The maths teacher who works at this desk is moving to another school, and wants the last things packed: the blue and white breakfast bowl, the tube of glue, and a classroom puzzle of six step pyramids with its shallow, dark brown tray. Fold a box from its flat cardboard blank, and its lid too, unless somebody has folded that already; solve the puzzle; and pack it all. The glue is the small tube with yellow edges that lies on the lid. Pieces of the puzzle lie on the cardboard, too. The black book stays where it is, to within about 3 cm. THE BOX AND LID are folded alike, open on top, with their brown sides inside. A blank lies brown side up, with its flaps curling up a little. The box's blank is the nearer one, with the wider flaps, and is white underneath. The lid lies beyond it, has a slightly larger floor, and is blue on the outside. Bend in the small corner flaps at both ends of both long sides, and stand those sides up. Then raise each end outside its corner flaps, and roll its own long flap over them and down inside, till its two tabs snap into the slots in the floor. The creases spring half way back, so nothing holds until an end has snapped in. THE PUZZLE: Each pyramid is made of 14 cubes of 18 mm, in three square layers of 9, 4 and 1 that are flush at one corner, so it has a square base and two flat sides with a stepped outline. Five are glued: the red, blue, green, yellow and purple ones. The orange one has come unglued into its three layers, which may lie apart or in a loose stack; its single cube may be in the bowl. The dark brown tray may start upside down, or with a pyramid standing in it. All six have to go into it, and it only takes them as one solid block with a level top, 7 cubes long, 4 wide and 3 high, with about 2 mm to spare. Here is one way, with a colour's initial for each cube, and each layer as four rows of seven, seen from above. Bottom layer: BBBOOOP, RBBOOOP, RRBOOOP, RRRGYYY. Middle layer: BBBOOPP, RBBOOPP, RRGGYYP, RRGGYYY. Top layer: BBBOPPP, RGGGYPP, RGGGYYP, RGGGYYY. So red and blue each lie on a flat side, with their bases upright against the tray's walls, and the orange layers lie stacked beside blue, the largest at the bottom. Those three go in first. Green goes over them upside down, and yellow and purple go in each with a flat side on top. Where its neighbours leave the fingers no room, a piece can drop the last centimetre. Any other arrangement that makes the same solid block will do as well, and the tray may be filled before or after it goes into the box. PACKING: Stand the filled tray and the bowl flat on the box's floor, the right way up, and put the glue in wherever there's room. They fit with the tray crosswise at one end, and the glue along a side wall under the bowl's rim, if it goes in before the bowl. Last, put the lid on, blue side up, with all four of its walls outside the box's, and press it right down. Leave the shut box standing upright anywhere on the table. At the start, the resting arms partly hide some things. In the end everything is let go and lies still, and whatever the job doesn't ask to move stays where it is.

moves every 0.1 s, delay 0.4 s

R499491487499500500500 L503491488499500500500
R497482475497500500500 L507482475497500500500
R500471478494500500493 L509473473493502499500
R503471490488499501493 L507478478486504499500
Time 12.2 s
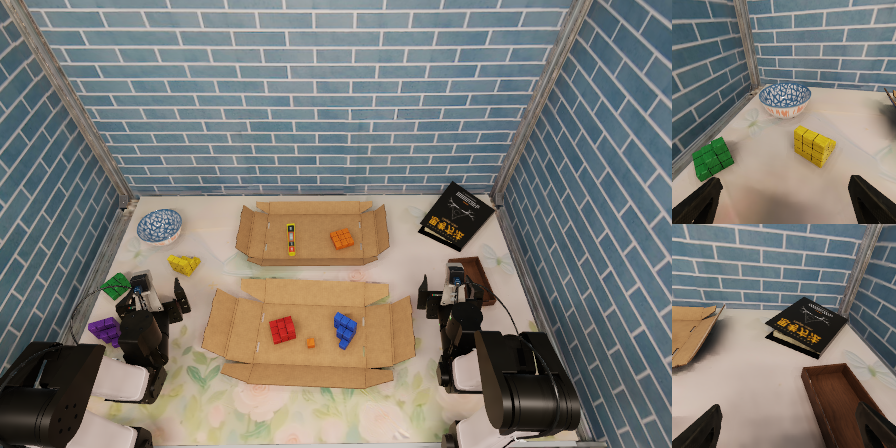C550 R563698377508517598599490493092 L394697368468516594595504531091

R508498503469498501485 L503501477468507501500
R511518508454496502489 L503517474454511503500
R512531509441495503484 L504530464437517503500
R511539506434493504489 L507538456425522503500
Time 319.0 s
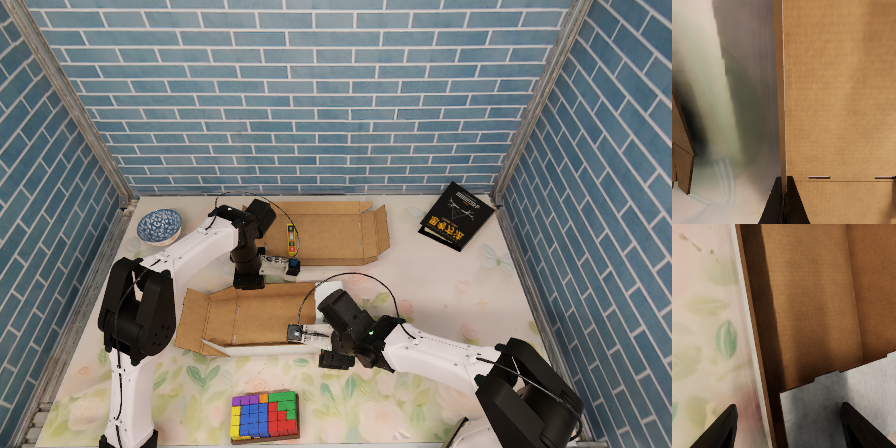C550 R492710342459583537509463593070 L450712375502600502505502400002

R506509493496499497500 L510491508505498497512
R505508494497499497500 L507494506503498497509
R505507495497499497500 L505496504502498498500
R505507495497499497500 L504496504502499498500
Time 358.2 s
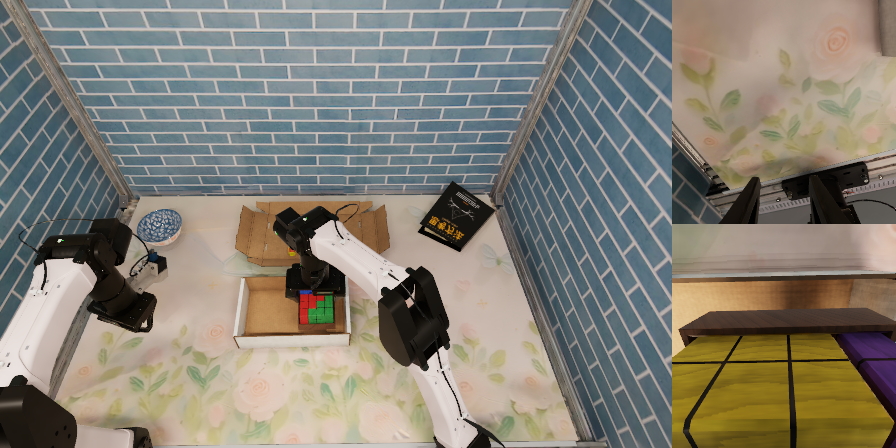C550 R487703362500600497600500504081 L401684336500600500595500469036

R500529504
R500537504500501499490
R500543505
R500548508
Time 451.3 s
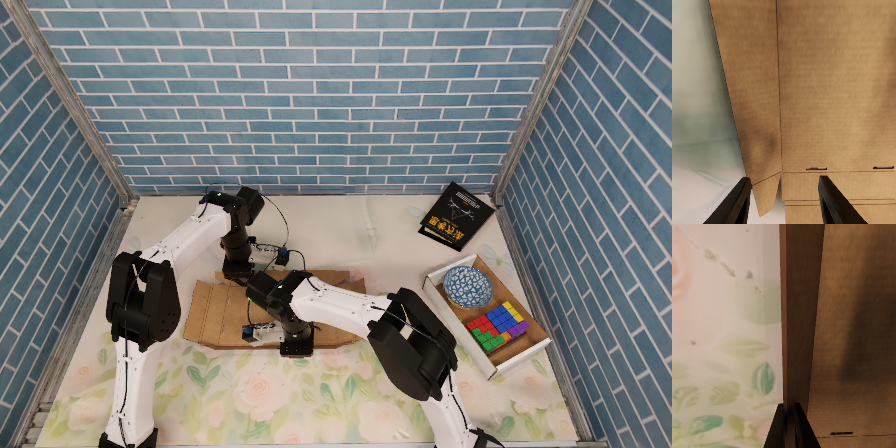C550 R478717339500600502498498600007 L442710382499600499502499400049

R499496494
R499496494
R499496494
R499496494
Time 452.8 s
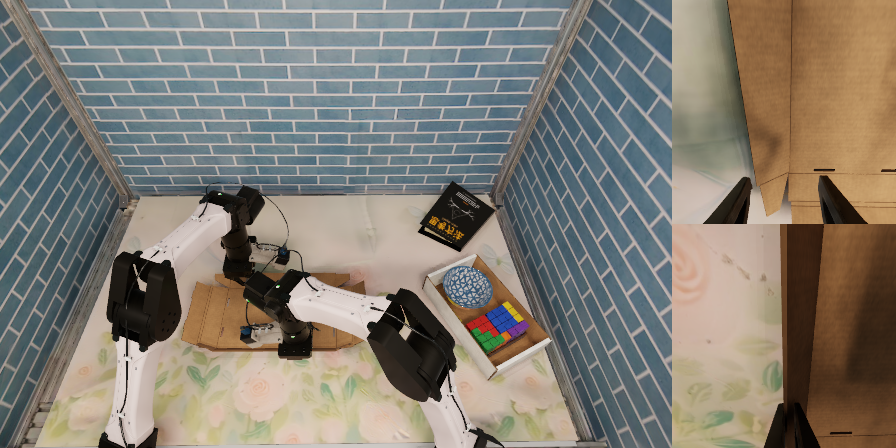C550 R478716337501600499498501600007 L443712384499600500502500400049

L501520497499501500494
L502514497499501500494
L502508498500501500488
L502505496500501500488
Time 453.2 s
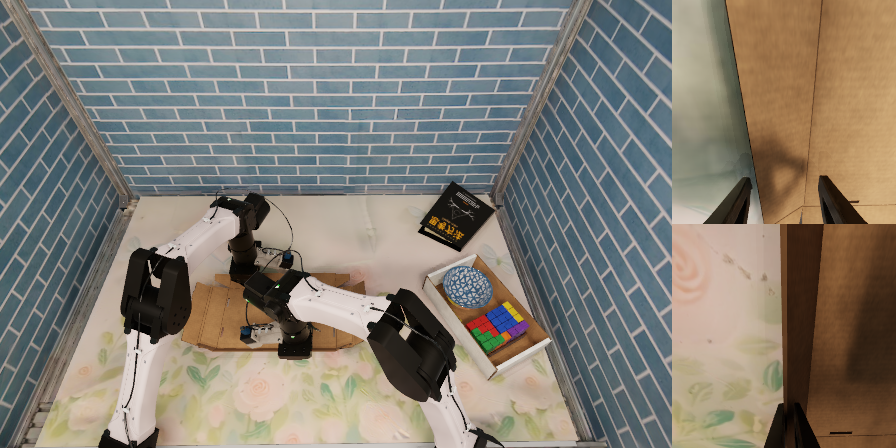C550 R478716337501600499498501600007 L443721385498600497501497400049

L502504495499501500488
L502503495500500500490
L501503495500500500488
L501503494500500500490
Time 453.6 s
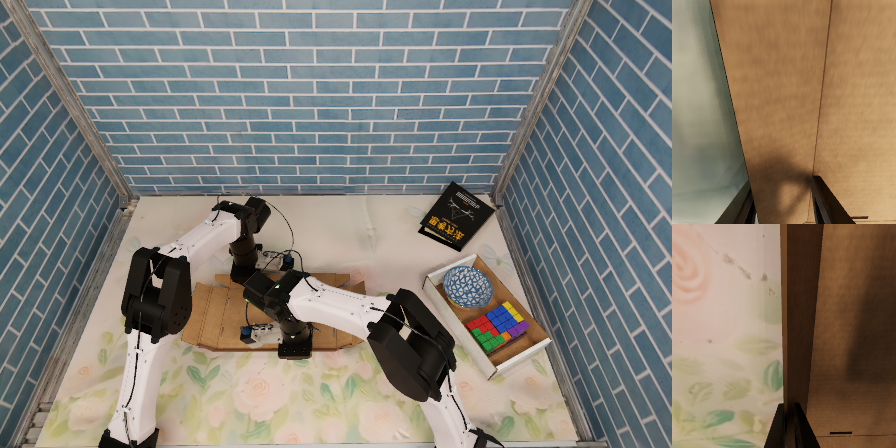C550 R478716337501600499498501600007 L443723385499600497501497400035

L501504493499500501489
R500499501501499500504 L501504493499500501492
L500504493498500501490
L499505492498500502492
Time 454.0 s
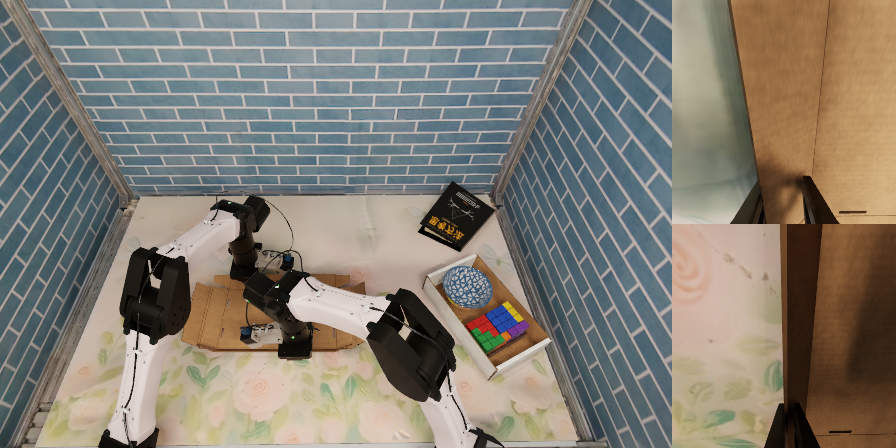C550 R478716337501600499498501600006 L444721385499600498501498400023

L499505492498500502490
L499506492498500502492
L499506493499500502492
L498507494499500502494
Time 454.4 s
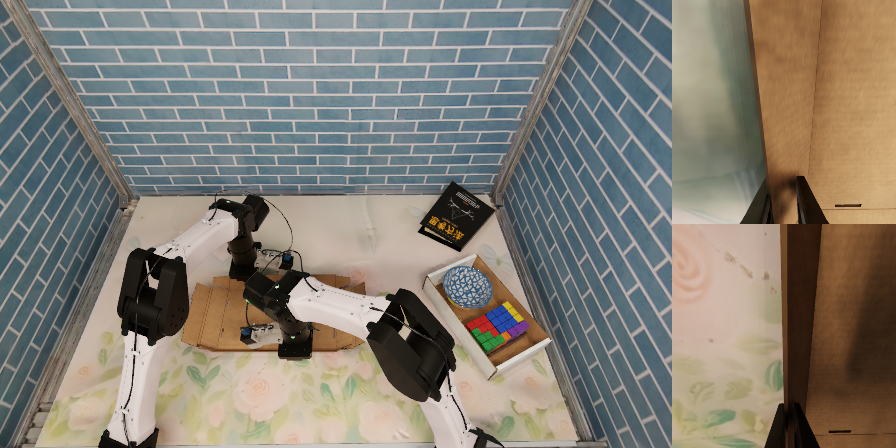C550 R478716337501600499498501600006 L444719384500600498501498400016

L499508497500500503495
L500509503503500502500
L500507502503500502500
L500506500504500502500
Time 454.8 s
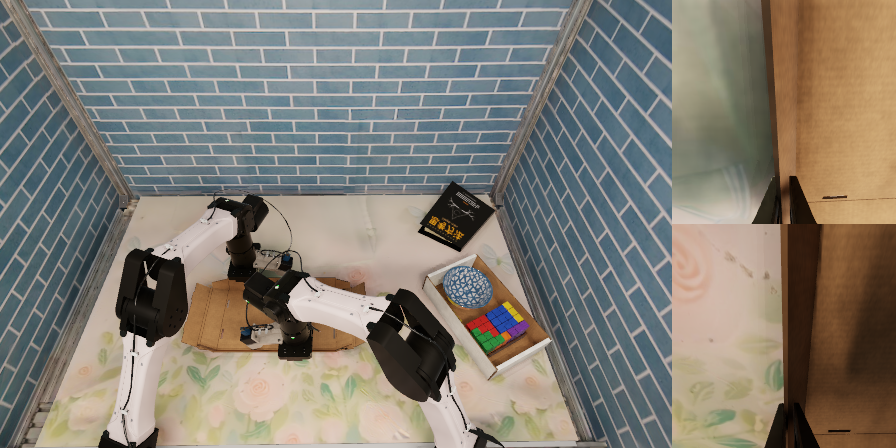C550 R478716337501600499498501600006 L444718381500600494501494400006

L500505499504499502504
L500503497504499502500
L500502497504499502500
L500501496503499502500
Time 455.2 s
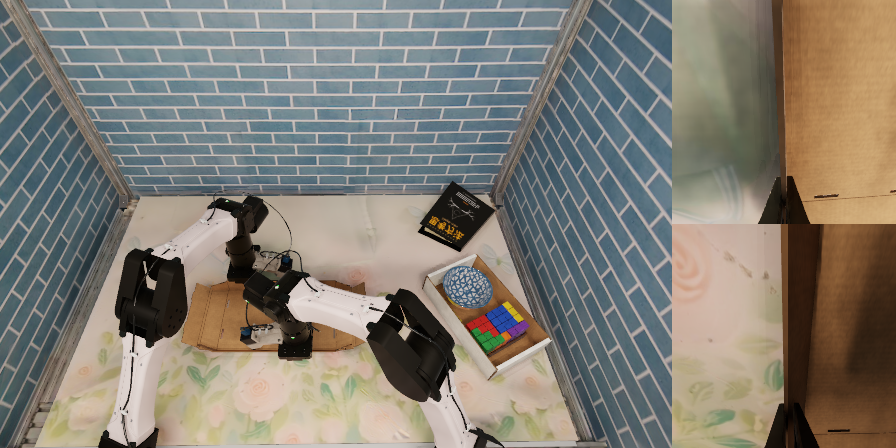C550 R478716337501600499498501600006 L444718380500600493501493400002

L500501491503499502500
L499501486502498502500
L498501481
L498501476
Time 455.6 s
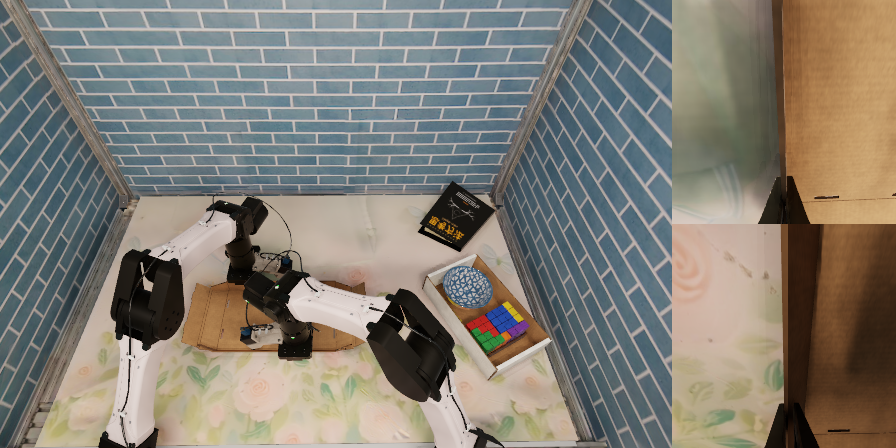C550 R478716337501600499498501600006 L444718380500600496501496400002

L499500478498499502500
R499500502 L500500481497499502500
R499500504 L500498487497500502500
R499500504 L499496491498501501500
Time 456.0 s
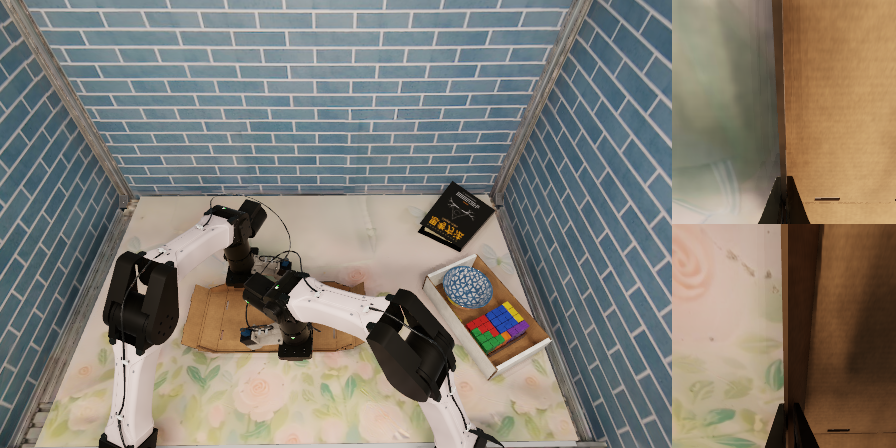C550 R478716336502600499497501600006 L443718379500600501503501400002

R499500504 L499496491
R499500504 L499497491
R499500504 L499497491
R499500503 L499496491
L499497491
L499496491
L499496491
L499496491
L499497491
L499497491
L499497491
L499496491
L499496491
L499497491
L499497491
L499497491
L499497491
L499497491
L499497492
L500497493
L500498493
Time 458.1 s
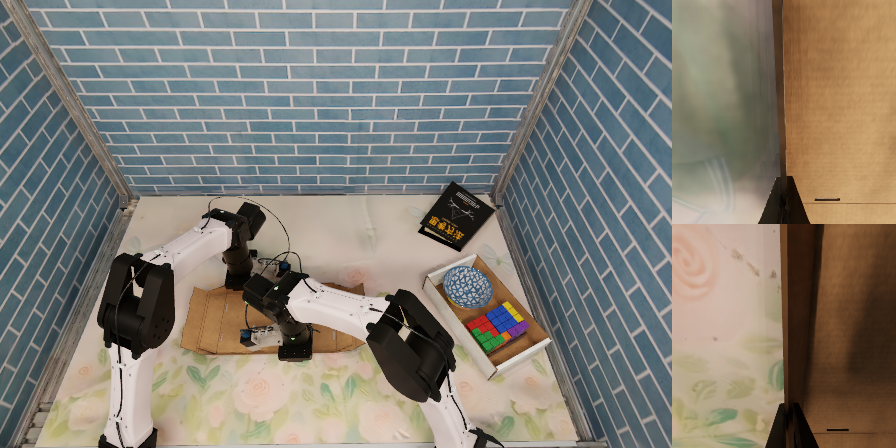C550 R478716336502600499497502600005 L443718378500600501503501400002

L500499493
L500499493
L500499493
L500499493
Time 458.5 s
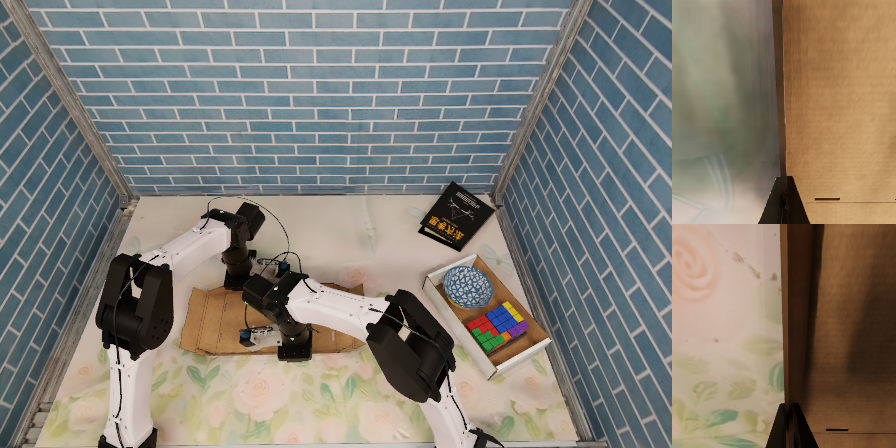C550 R478716336501600499497502600005 L442717377500600502503502400002

R500500499 L500508488495500502500
R500500498500501499500 L500516483492499503500
R500500498500501499515 L499521482491499503500
R501501499500502499515 L498523483491500503500
R501501499499500499525 L497526483491500504500
R503501497498499499515 L496530484490500504500
R503484494498499499508 L495534483489500504500
R504467492 L493537483489500504500
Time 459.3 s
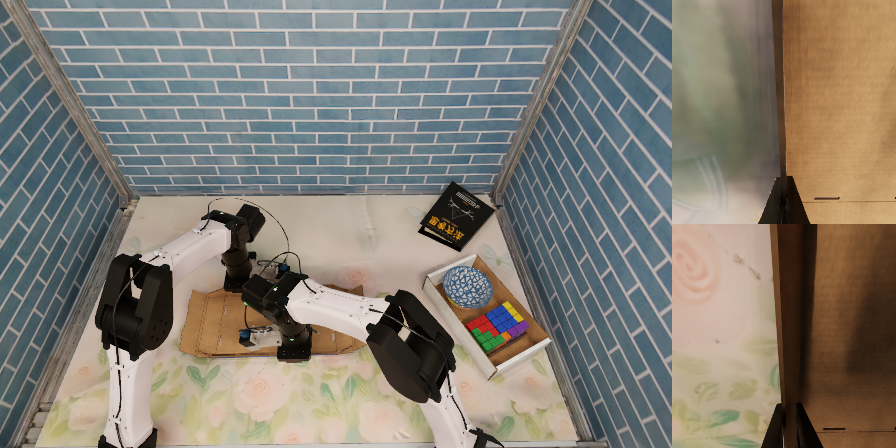C550 R477716336501600500499500600019 L442718376499600500504500400002

R512461504498510498500 L493537483489500504500
R519459517498520499500 L493537483489500504500
R533476534496538497494 L494537483488499504500
R544494544493551495494 L494537483488499505500
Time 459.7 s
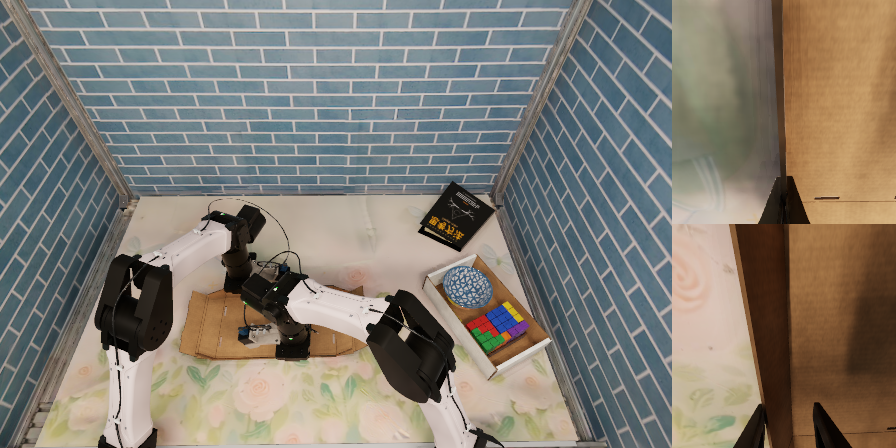C550 R477715337500600501500499600033 L442718376499600500504500400002

R546504548492559495488 L494537483488499504500
R543511548491561495488 L493537483488500504500
R539513546491562496488 L494537483488500504500
R538511546491563497490 L494537483488499505500
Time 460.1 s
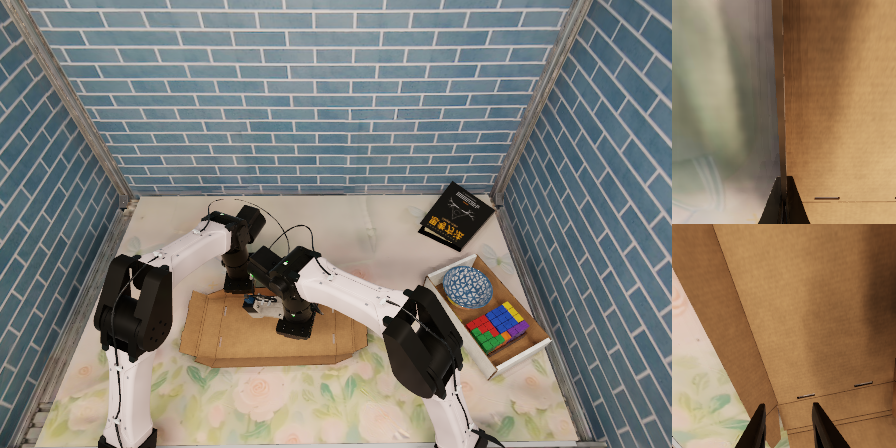C550 R482703350496600505532497595028 L442718375499600501504501400002

R538509546492564497491 L494537483488499504500
R538509546491565498494 L493537483488499504500
R526510523490545497495 L493537483488500505500
R514512500489526497500 L494537483488499505500
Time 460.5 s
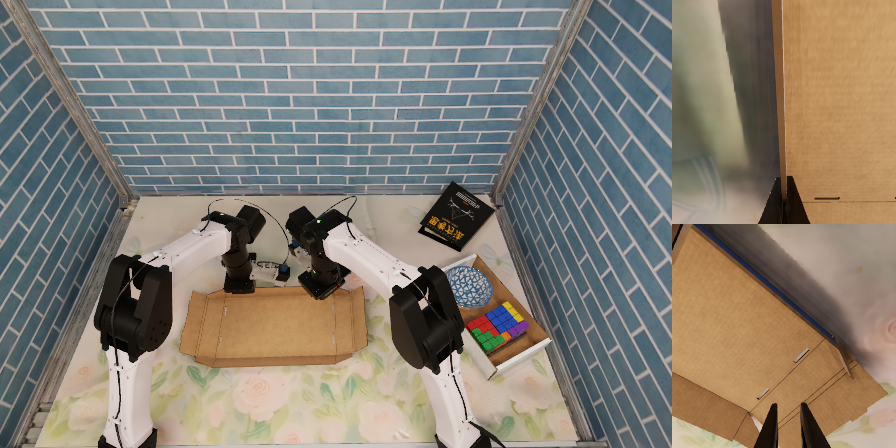C550 R495704371498600505584499555011 L442718375499600501504501400002

R503508481489508497500 L494532487490500504500
R493503478492499498500 L494527492492500503500
R492503482493496498500 L494527492492500503500
R495503485494496498504 L494527491492500503500
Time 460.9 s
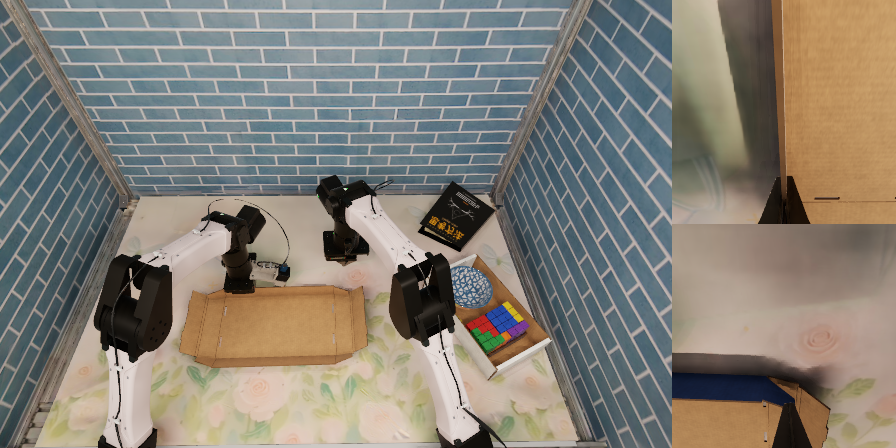C550 R505704388499600506600501502000 L442718375499600501504501400002

R498503486494497499500 L494527491492500503500
R499504487494497499500 L494527492492500503500
R499504487494497499500 L495527492492500503500
R499504488494497499500 L495527492492500503500
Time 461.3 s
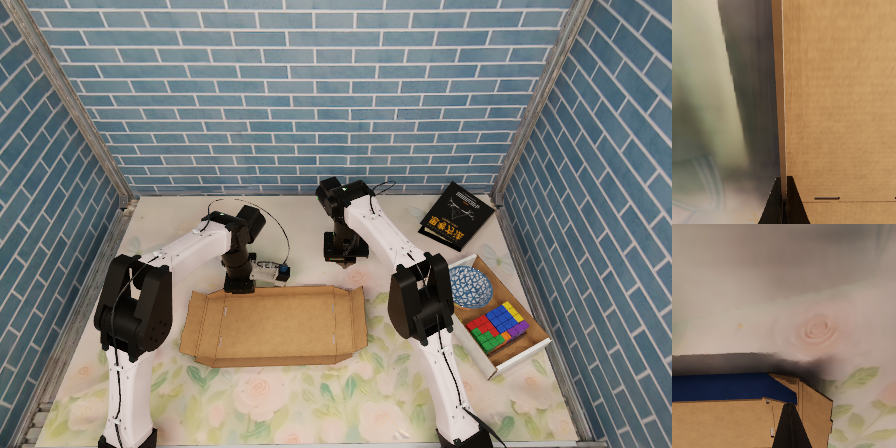C550 R503704386499600504600501501000 L442718375499600501504501400002

R499504487494497499500 L494527491492500503500
R499504487494497499500 L494527491492500503500
R499504487494497499500 L494527491492500503500
R499504487494497499500 L494527491492500503500
R499504487494497499500 L494527491492500503500
R499504488494497499500 L495527491492500503500
R499503490495498499500 L494527491492500503500
R499503494497498499500 L494527492492500503500
R500503497 L494527491492500503500
R499503498 L494527491492500503500
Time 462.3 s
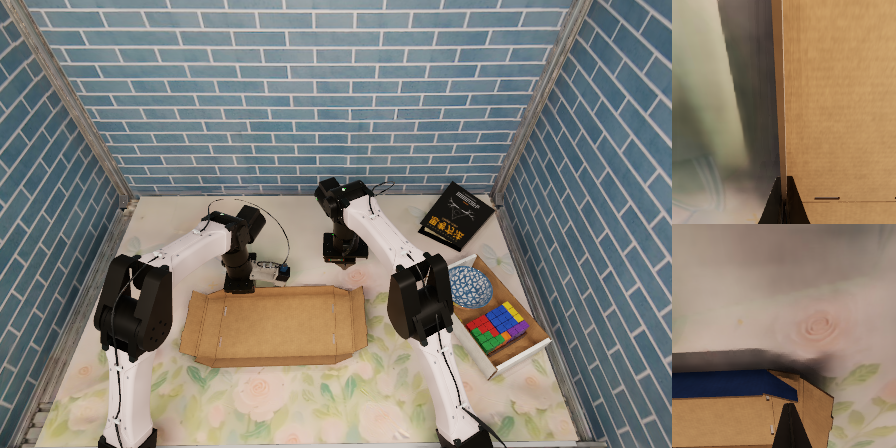C550 R503704385500600502600500501000 L442718375499600501504501400002

R499503498 L494527492492500503500
R499503498 L494527492492500503500
R499503498 L494527492492500503500
R500503498 L495527491492500503500
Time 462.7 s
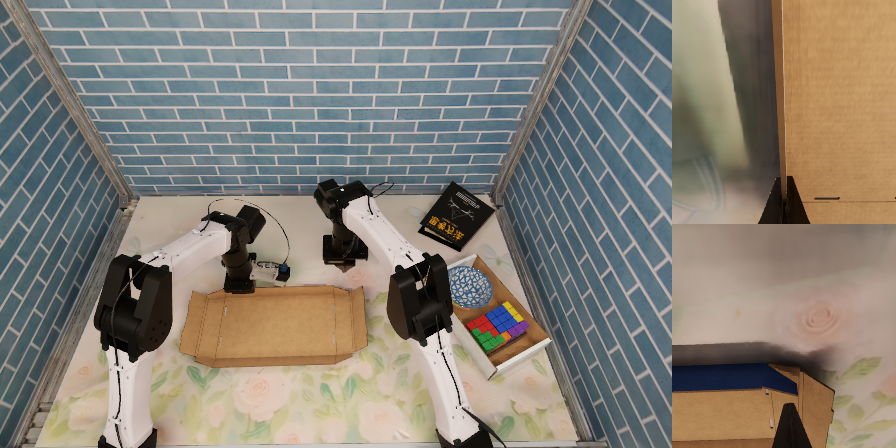C550 R503704383500600500600500502000 L442718375499600501504501400002

R500503498 L494527491492500503500
R500503498 L494527491492500503500
R500503498 L494527491492500503500
R500503499 L494527492492500503500
R501503499 L494527492492500503500
R499516496 L494527491492500503500
R496529494 L495527491492500503500
R496536494 L494527491492500503500
R493529500505500503500 L494527491492500503500
R491513497508500504500 L494527492492500503500
R491499490508500505500 L494527491492500503500
R490488484508500505500 L494527491492500503500
R491486481508501505500 L494527492492500503500
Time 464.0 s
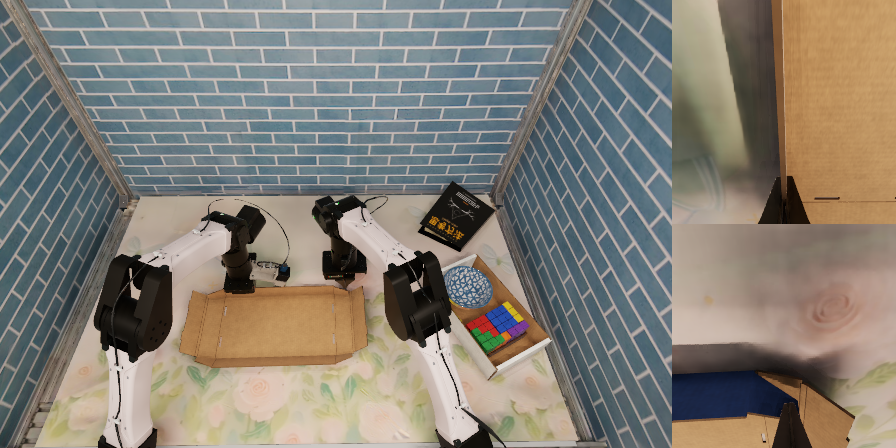C550 R504718378505600493600495504000 L442718375499600501504501400002

R493468490507501504500 L494527492492500503500
R495450501507501504500 L495527491492500503500
R498455490512497504500 L495527491492500503500
R503468469516493503500 L494527492492500503500
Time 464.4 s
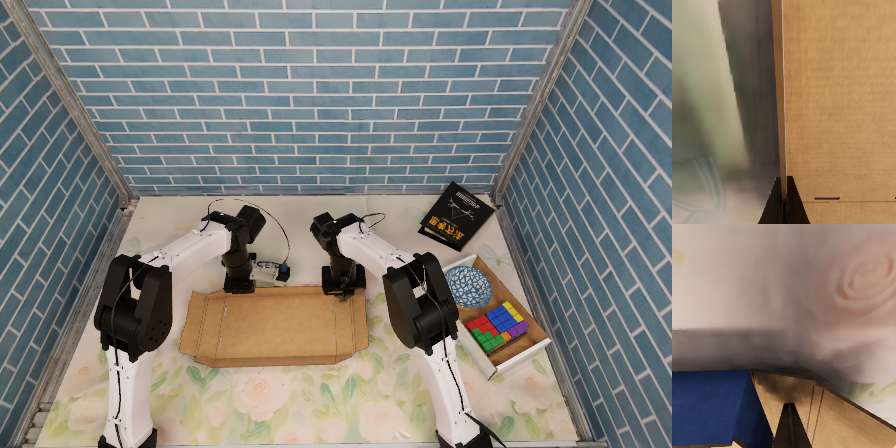C550 R503720370504600495600497506000 L442718375499600501504501400002

R506483444518489503500 L494527492492500503500
R500491442523488505500 L494527492492500503500
R496494448526488508500 L494527492492500503500
R494494452528488509500 L494527492492500503500
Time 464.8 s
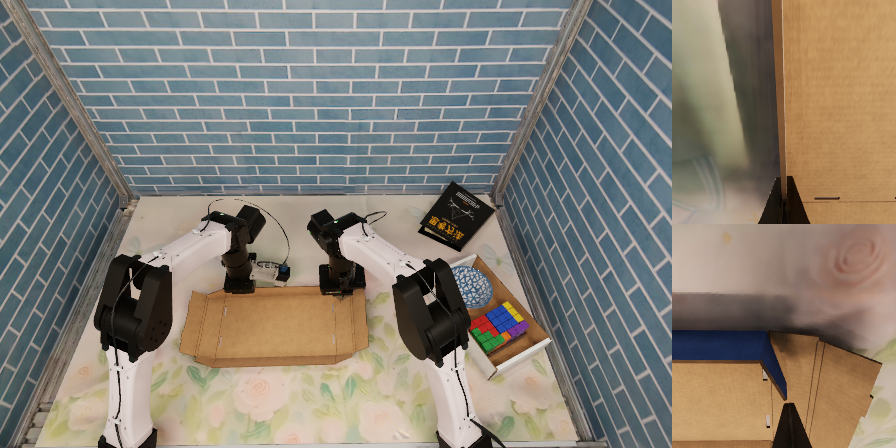C550 R503711364501600502600499509000 L442718375499600501504501400002

R492493456528489510500 L494527491492500503500
R491493458528490510500 L495527491492500503500
R492507477521496508500 L494527492492500503500
R494520494515501506500 L494527491492500503500
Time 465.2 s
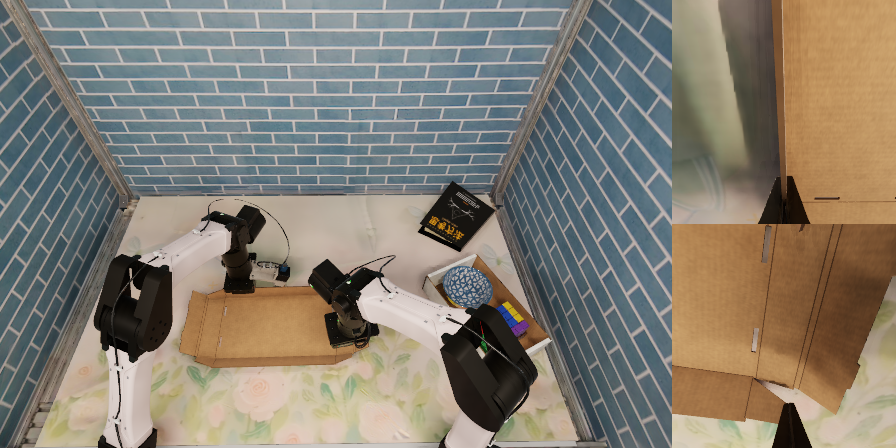C550 R507711336497599517596498529000 L442718375499600501504501400002

R497524517511506505500 L494527492492500503500
R497521528510506505500 L494527492492500503500
R488503540510504508500 L494527491492500503500
R480490548510502510500 L495527491492500503500
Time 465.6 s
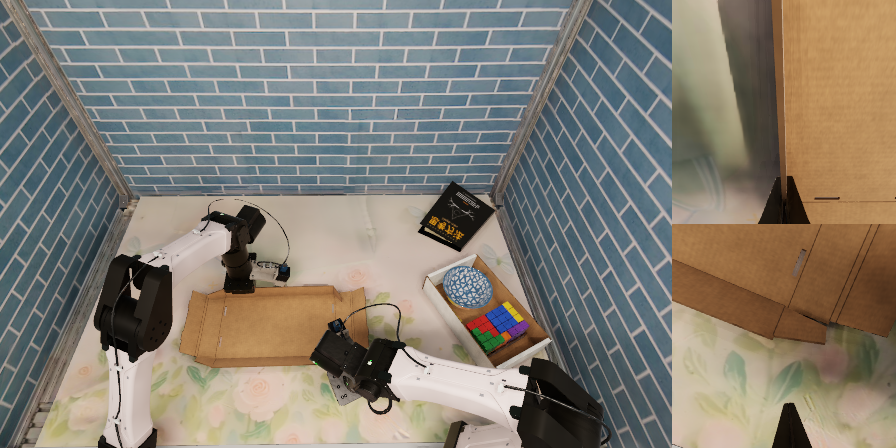C550 R507715321488594533590497542000 L442718375499600501504501400002

R482484545506500506500 L494527492492500503500
R484483541501499503500 L494527492492500503500
R495488509 L494527492492500503500
R508496478501499500500 L494527492492500503500
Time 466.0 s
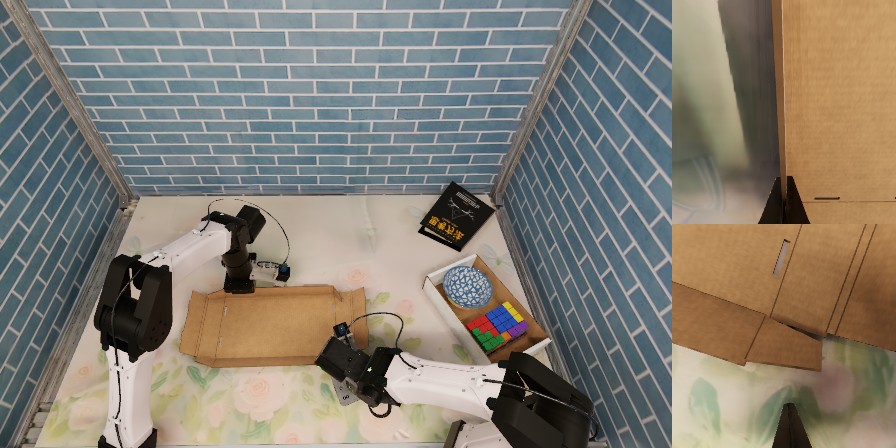C550 R508721328488592537593497537000 L442718375499600501504501400002

R514500462502492501514 L494527491492500503500
R515499464502489503507 L494527492492500503500
R517495488506475508522 L494527492492500503500
R517492504508460512517 L494527491492500503500
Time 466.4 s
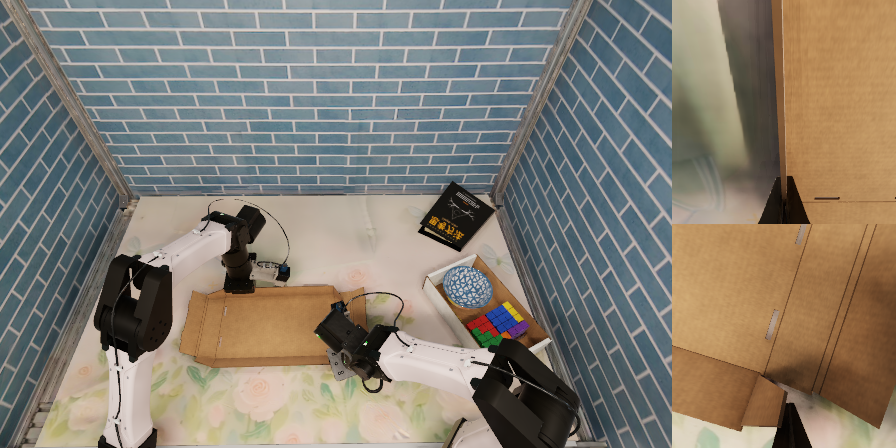C550 R506718333487592537592498538000 L442718375499600501504501400002

R519494510507445514534 L494527492492500503500
R513494508507433515523 L494527491492500503500
R504489509511424516533 L494527492492500503500
R502484511514418519522 L494527492492500503500
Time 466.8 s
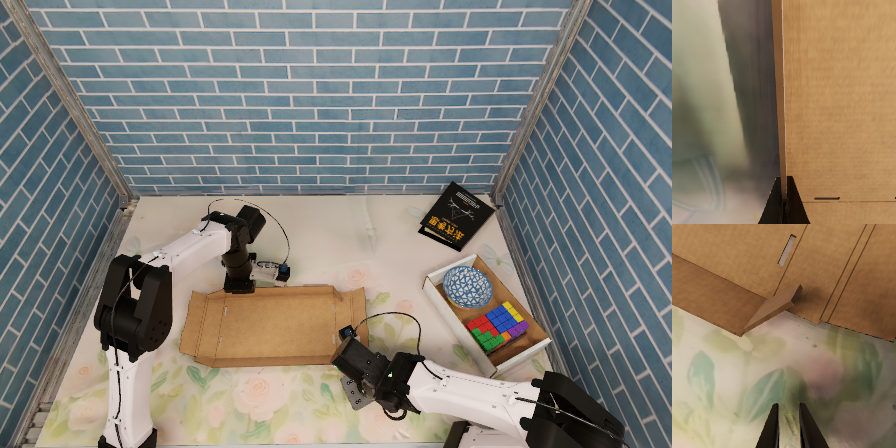C550 R515719324476591534584502554025 L442718375499600501504501400002

R499484516515427520518 L495527492492500503500
R498484524516436521508 L494527491492500503500
R496494529516452519505 L494527491492500503500
R493504529515467515500 L494527492492500503500
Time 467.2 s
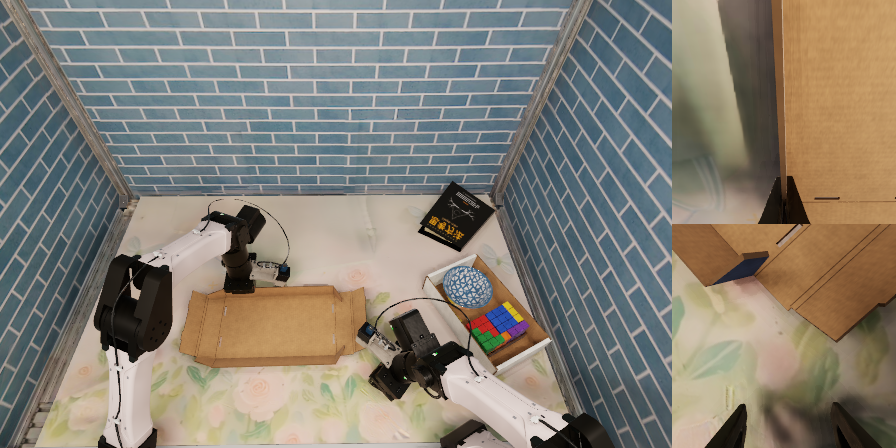C550 R523721327456589516550510586068 L442718375499600501504501400002

R491502518512480511500 L494527492492500503500
R491496511509488508500 L494527492492500503500
R493492506506494506500 L494527492492500503500
R495494501502497505500 L494527492492500503500
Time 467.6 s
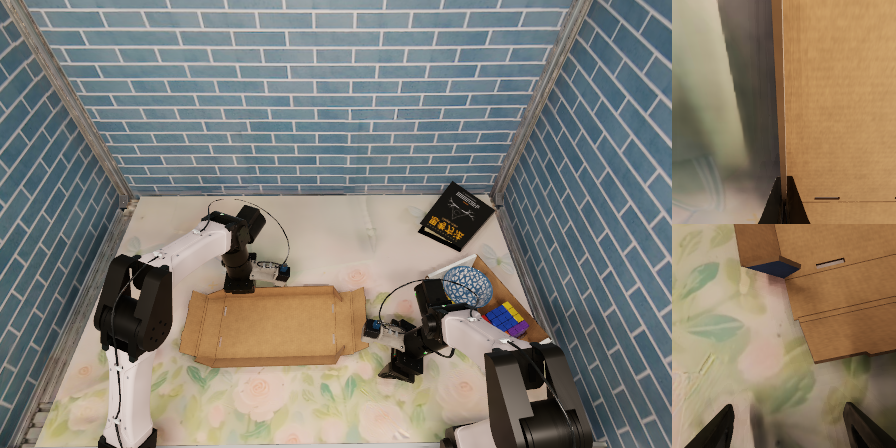C550 R524722337441581498507507600075 L442718375499600501504501400002

R496495500500499504500 L495527492492500503500
R496495500500499504500 L494527492492500503500
R496495500500500504500 L494527491492500503500
R496495500500500504500 L494527492492500503500
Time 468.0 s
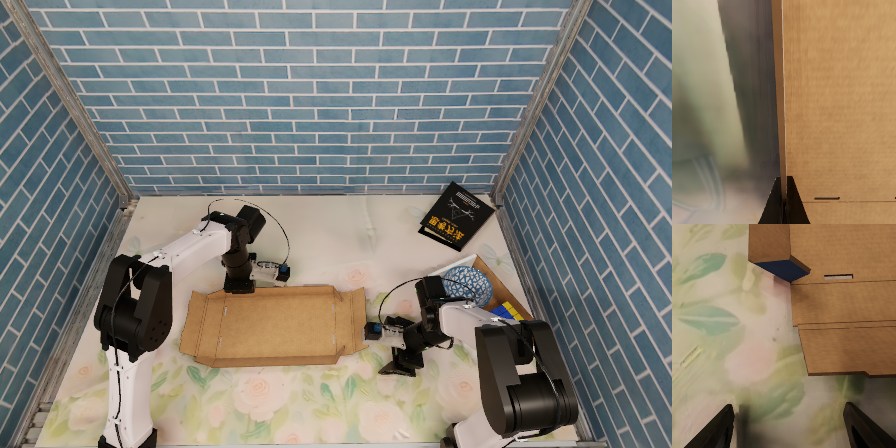C550 R523722338439579497497501600075 L442718375499600501504501400002

R496495500499500504500 L494527491492500503500
R496495500499500504500 L494527492492500503500
R496495500499500504500 L494527492492500503500
R496495500499500504500 L494527492492500503500
R496495500499500504500 L494527492492500503500
R497496501500500503500 L494527492492500503500
R498497501 L495527492492500503500
R499498502 L495527491492500503500
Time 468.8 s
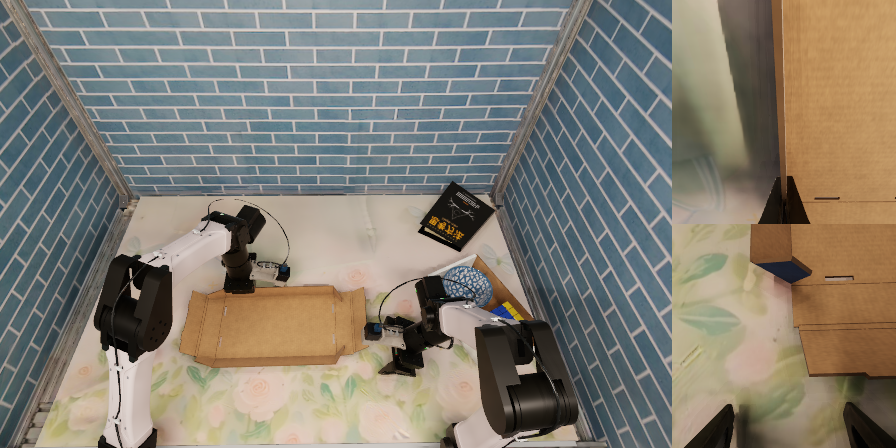C550 R523722338438578497497501600075 L442718375499600501504501400002

R500498502 L494527492492500503500
R500498502 L494527492492500503500
R500498502 L494527492492500503500
R500498502 L494527492492500503500
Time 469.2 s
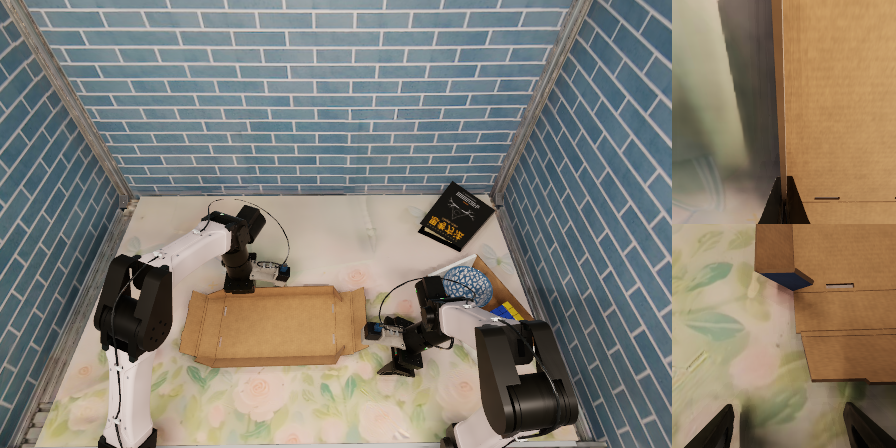C550 R522721337436577496496502600075 L442718375499600501504501400002

R500498502 L494527491492500503500
R500498502 L494527492492500503500
R500499502 L494527492492500503500
R500498502 L494527492492500503500
R500499502 L494527491492500503500
R500498502 L494527491492500503500
R500498502 L494527492492500503500
R500499502 L494527491492500503500
R500499502 L494527492492500503500
R490495506503500501500 L494534486490500504500
R480492510505500501500 L493540481487499505500
R475494506504502500500 L493541481487499505500
R476497502504506499500 L493542481487499505500
R479498503504513499500 L492543480487499505500
R480500502504518499500 L492545479486499505500
R482500506504526499500 L492545479486499505500
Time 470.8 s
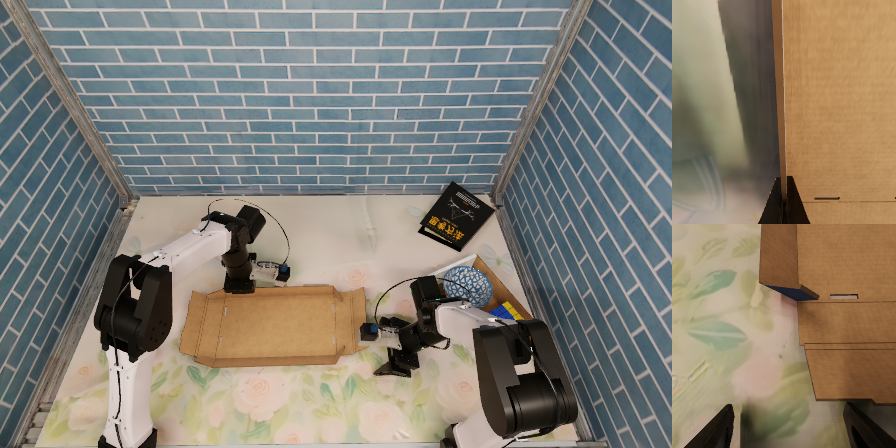C550 R519721337436577495494501600075 L442718375499600501504501400002

R483499511505533500500 L493544481487499505500
R485497516505538500500 L493544480487499505500
R486496520505541501500 L493544480487499505500
R488493524504542502505 L493544481487499505500
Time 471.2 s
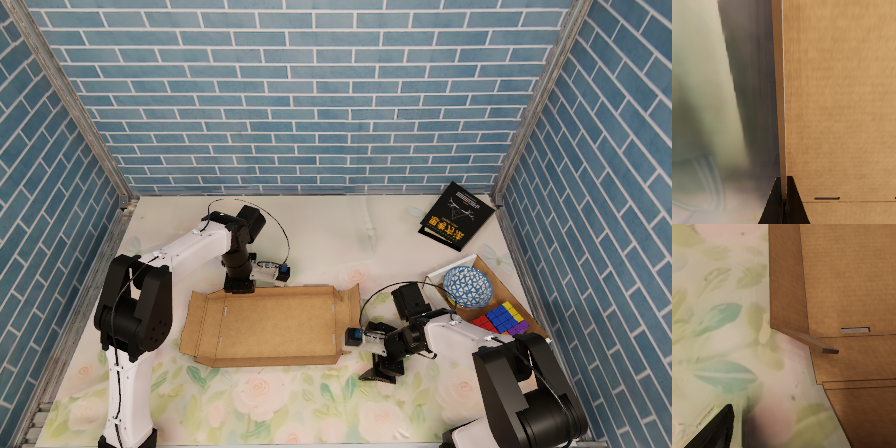C550 R510721333436577502502500600075 L442718375499600501504501400002

R490492526504542504505 L493543481487500505500
R491484533505538506500 L493543481487500505500
R490476538507532508500 L493544481487499505500
R492476538507527508500 L492544480486499505500
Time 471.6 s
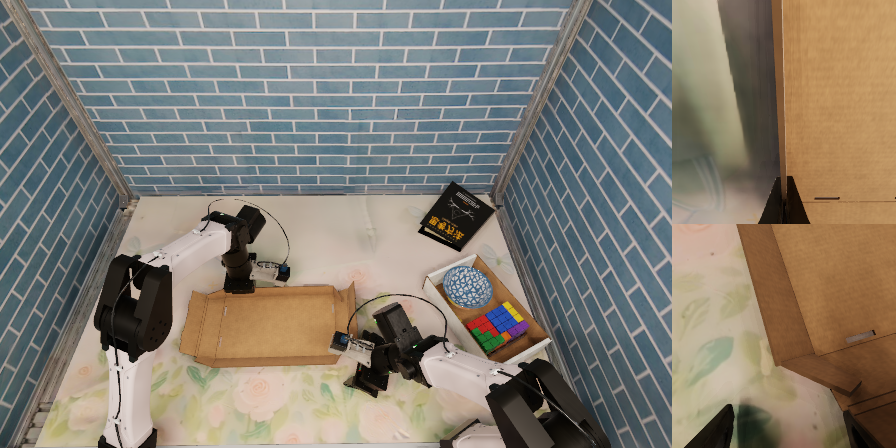C550 R505722331442579519530499595077 L442718375499600501504501400002

R492477536506523507500 L493544480487499505500
R494483530504519504500 L493544480486499505500
R496486526502516502500 L492544480486499505500
R495483529504514500500 L493544480487499505500
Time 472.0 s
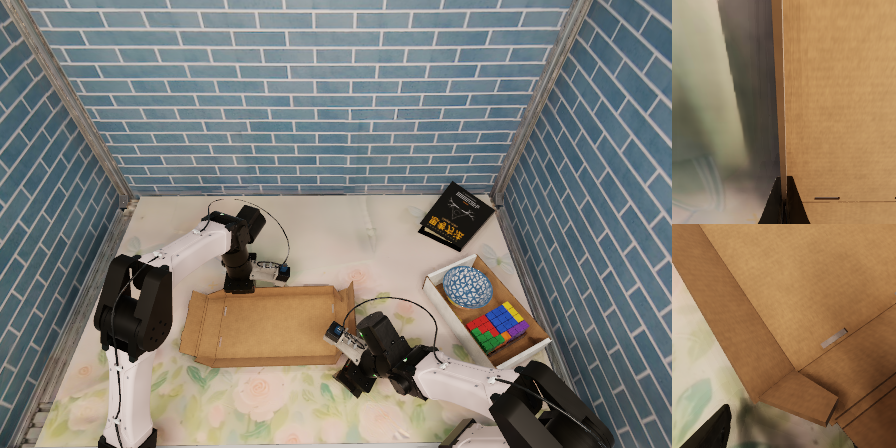C550 R503720336448578534555500583079 L442718375499600501504501400002

R494480532505512498500 L492545479486499505500
R492478534509509493500 L492545480486499505500
R490476534512505490500 L493543481487500505500
R488475531518500485500 L493544480486500505500
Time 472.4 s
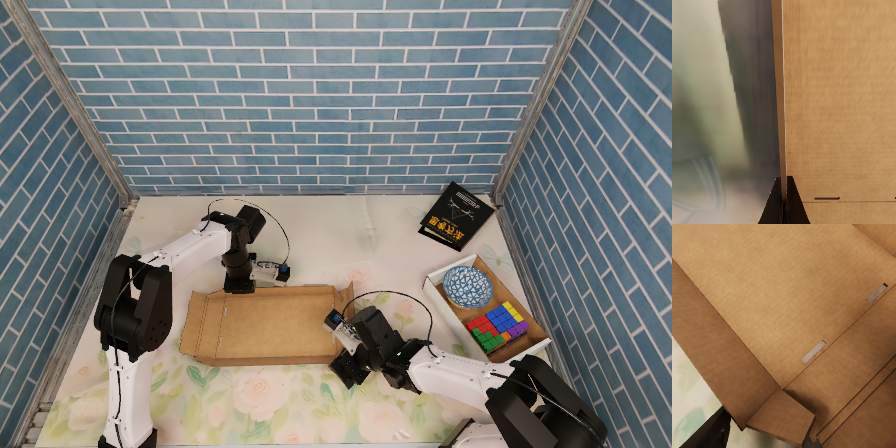C550 R502719338452581535563504577079 L442718375499600501504501400002

R486474529522495483500 L492545479486499505500
R488476526521496488500 L492545479486500505500
R491479525518499494500 L492545479486500505500
R494481525514502501500 L493539485488500504500
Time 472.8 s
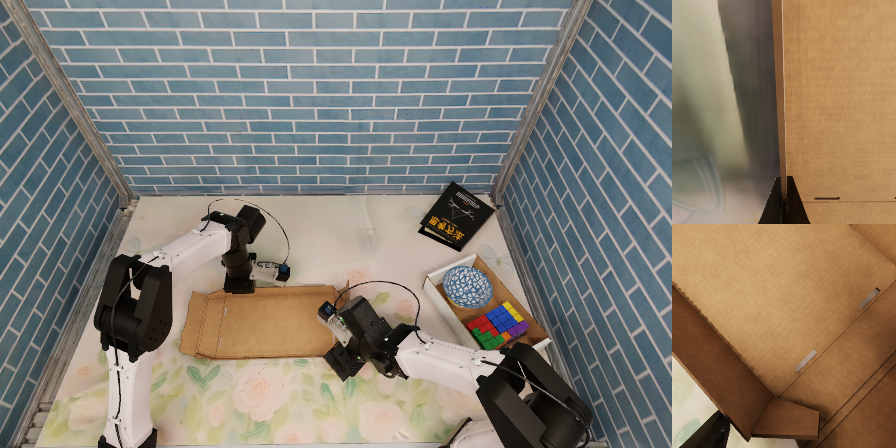C550 R500717341463586534564497577079 L442718375499600501504501400002

R495482525512504503500 L494534489490500504500
R495482524512504504500 L493535488490500504500
R493482523512504504500 L493535488490500504500
R493482523512504504500 L493535488490500504500
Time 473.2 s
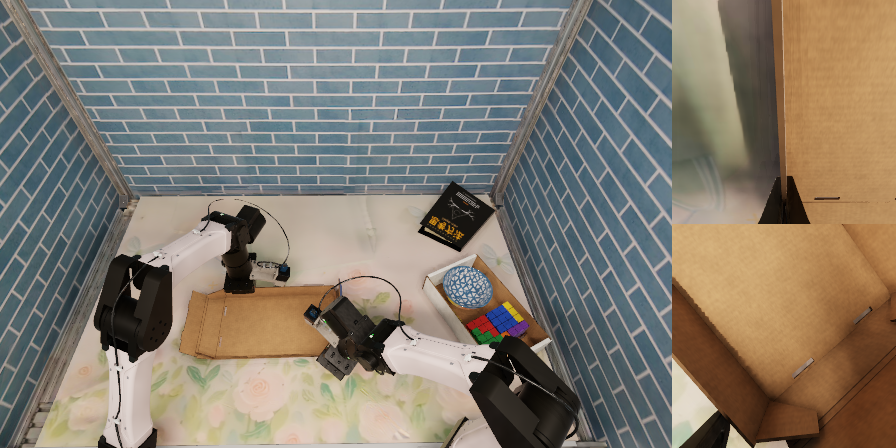C550 R499716342471588538557484581079 L442718375499600501504501400002

R493482523512504504500 L493535488490500504500
R493482523512504504500 L493535488490500504500
R493482523512504504500 L493535488490500504500
R493482523512504504500 L493535488490500504500
R493483521511503504500 L493535488490501504500
R493485518509503504500 L493535488490501504500
R492487514507502505500 L493535488490501504500
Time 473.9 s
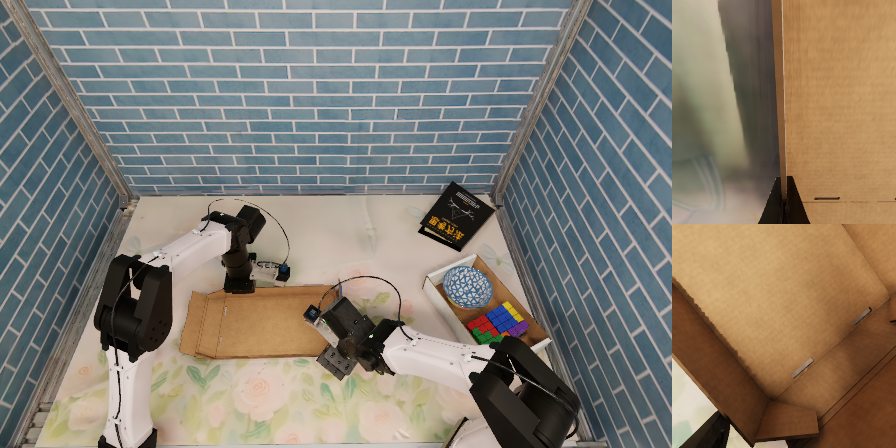C550 R499716342471587539557483581079 L442718375499600501504501400002

R492487513506502505500 L493535488489501504500
R492487513506502505500 L493535488489501504500
R492487513506502505500 L493535488489501504500
R492487513506502505500 L493535488490501504500
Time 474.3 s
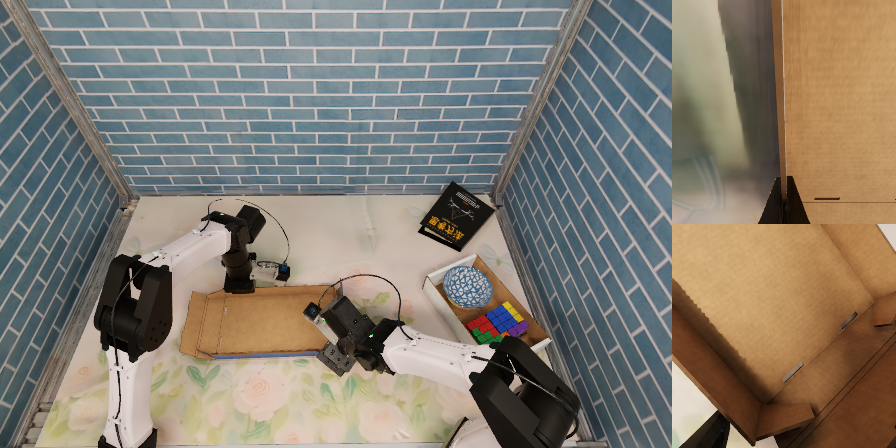C550 R499715344472586543558479579079 L442718376499600501505501400002

R492488513506502505500 L493535488490501504500
R492488512506502505500 L493535488490501504500
R492489511505501505500 L493535488490501504500
R492489510505501505500 L493535488490502504500
R492489510505501505500 L493535488490502504500
R492489510505501505500 L493535488490502504500
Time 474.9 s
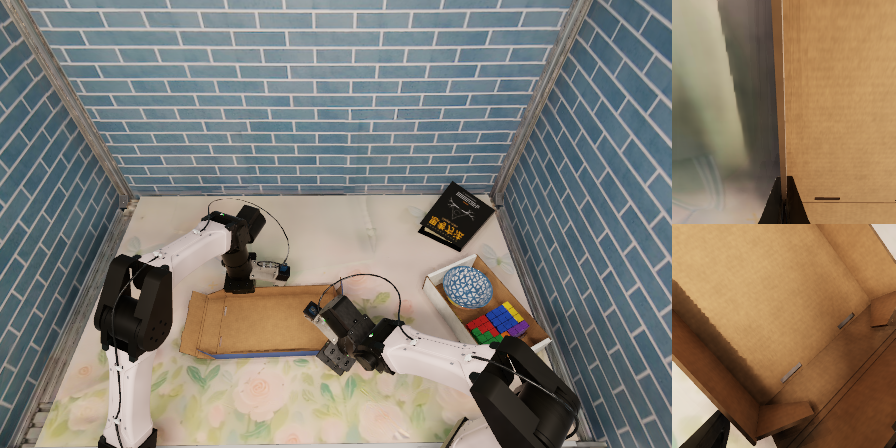C550 R499714345472586544558478579080 L442718376499600501505501400002

R492489510505501505500 L493535488490502504500
R492489510505501505500 L493535488490502504500
R492489510505501505500 L493535488490501504500
R492489510505501505500 L493535488490502504500
R492490509504501505500 L493535488490502504500
R493492506503501505500 L493535488490502504500
R495494504501500504500 L493535488489502504500
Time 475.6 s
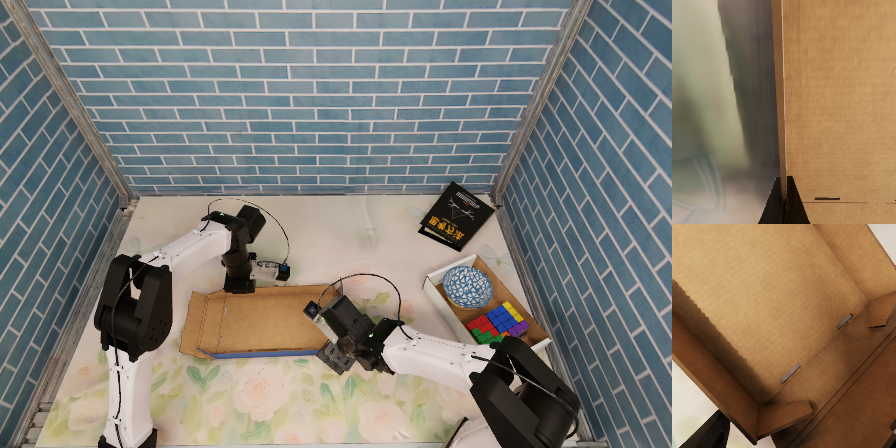C550 R499714345472585545558478578080 L442718376499600501505501400002

R496496502500500503500 L493535488490502504500
R496497501 L494535488490502504500
R496497501 L494535488490502504500
R496497500 L493535488489502504500
